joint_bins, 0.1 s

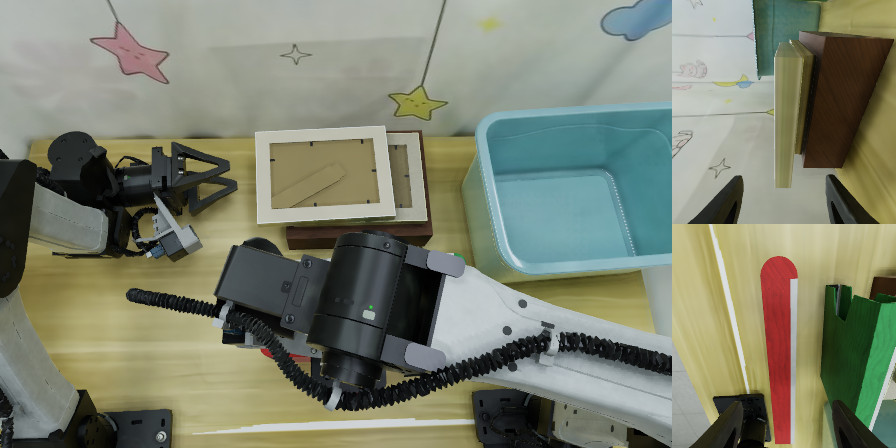R joints 71 98 99 -90 0 -16, 101 -22 201, 1 1 -100, 100 -6 1, 64. L joints -2 124 41 76 83 95, 345 129 92, 8 -100 -1, -3 1 -100, 60. Camera 57 6 721, 32 -5 -95, -5 -100 3

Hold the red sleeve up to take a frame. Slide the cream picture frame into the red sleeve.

129 128 117 138 128 127 174 122 127 131 125 125 130 161
